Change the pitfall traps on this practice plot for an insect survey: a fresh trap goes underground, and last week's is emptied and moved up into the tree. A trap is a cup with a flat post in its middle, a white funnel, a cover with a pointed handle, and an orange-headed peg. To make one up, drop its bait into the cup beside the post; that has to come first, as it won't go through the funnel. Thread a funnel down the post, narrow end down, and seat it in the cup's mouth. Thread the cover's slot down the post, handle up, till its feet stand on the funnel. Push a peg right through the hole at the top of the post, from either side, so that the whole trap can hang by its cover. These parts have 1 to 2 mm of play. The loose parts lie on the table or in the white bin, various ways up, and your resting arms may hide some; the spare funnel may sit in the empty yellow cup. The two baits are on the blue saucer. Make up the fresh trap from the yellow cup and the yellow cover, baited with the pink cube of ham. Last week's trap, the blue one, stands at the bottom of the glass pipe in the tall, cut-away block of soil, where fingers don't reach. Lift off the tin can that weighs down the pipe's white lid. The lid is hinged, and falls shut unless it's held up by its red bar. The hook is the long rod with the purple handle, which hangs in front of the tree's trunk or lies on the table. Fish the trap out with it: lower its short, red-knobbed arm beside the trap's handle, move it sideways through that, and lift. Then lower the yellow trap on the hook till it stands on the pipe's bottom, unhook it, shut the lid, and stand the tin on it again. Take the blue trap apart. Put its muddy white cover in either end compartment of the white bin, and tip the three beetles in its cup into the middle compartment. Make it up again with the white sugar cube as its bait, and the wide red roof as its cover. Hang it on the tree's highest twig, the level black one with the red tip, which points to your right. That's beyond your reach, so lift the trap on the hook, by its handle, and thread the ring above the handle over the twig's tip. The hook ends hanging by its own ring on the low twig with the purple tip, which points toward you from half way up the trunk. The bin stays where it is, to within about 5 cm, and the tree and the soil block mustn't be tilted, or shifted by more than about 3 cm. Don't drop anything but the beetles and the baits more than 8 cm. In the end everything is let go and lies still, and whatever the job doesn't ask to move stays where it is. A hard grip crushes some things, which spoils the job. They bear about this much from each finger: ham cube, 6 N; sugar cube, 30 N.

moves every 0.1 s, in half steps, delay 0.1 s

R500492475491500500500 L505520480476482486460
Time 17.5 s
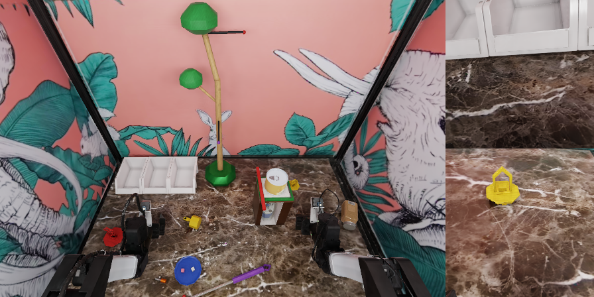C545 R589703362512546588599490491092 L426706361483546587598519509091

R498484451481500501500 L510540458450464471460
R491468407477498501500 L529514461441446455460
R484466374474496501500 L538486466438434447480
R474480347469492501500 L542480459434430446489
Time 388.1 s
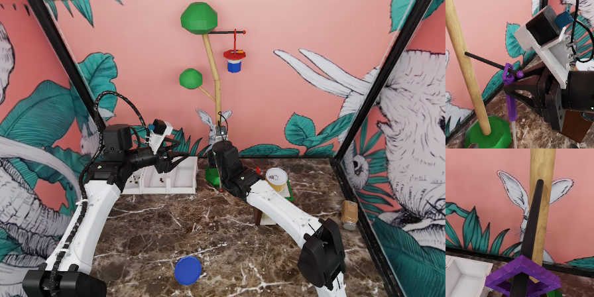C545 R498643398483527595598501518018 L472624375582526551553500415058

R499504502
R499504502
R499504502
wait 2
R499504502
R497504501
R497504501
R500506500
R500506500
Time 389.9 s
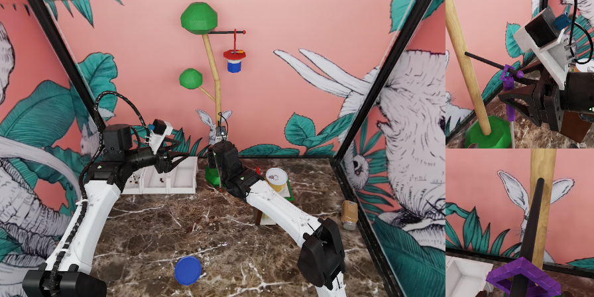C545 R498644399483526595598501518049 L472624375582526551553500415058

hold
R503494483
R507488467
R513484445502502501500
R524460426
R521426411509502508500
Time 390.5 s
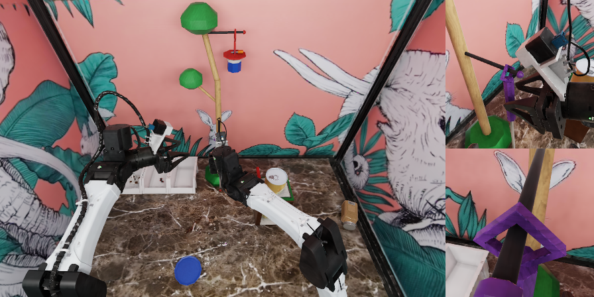C545 R499650397484531594598498518049 L472624375582526551553500415058

R518408407512500511500
R517418434512502511500
R515444462508504509500
R513470485506506506500
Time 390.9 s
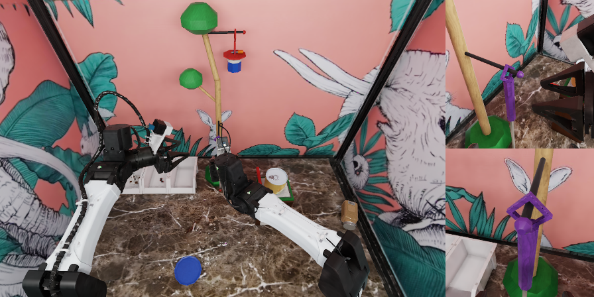C545 R500643384481529594598498520049 L472624375582526551553500415058

R510484490502506504500
R510486490502504504500
R509482489
R506482490
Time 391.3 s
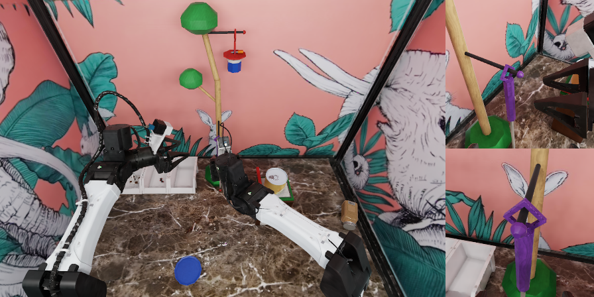C545 R501642384483527595598499519049 L472624375582526551553500415058

R506478490
R505478491
R505486496
R500496500
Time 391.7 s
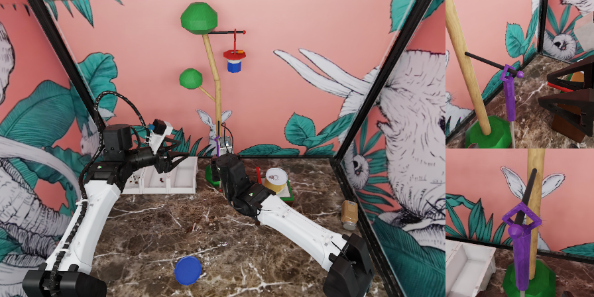C545 R502639382483526595598500518049 L472624375582526551553500415058

R499506502
R498508503
R498508503
R498508503
R498508503
R498508503
R499508502
R497508501
R497508501
R499506502
R499506502
R497506501
R497506501
R499506502
R499506502
R499506502
R499506502
R499506502
R499506502
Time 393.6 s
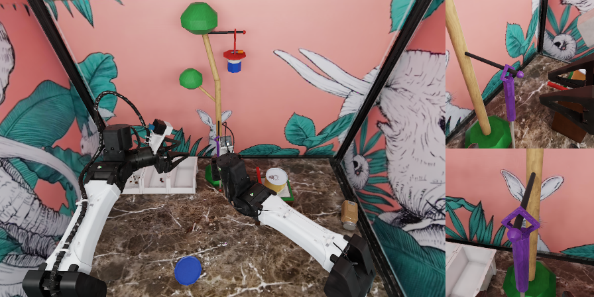C545 R502639382483525595598501518049 L472624375582526551553500415058

done
